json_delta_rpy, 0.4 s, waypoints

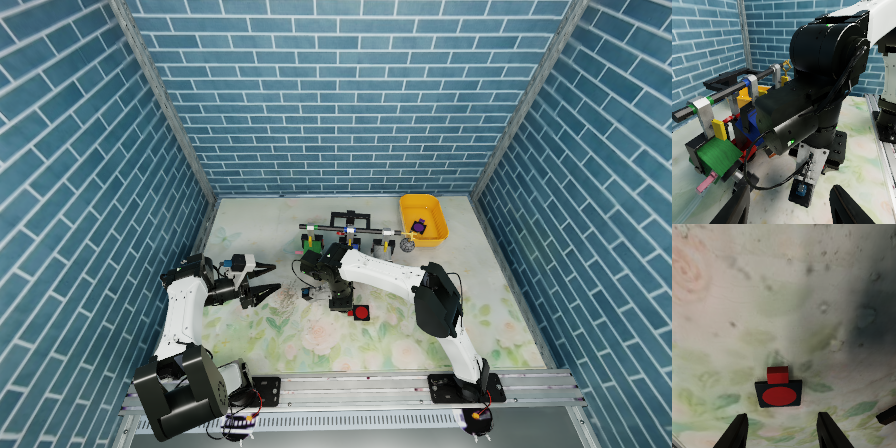R 221 24 72, 1 -14 -99, 100 -3 1, 47. L 217 209 247, 33 -94 -12, -94 -34 1, 55. Camera -127 61 877, 64 -2 -77, -2 -100 1

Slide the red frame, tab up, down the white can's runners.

{"right": {"position": {"x": -4.9, "y": -7.7, "z": -4.2}, "rotation": {"roll": -2.9, "pitch": 1.1, "yaw": 1.1}, "grip": 0.50}, "left": {"position": {"x": 0.1, "y": 0.1, "z": 0.1}, "rotation": {"roll": 0.0, "pitch": -0.1, "yaw": 0.0}}}
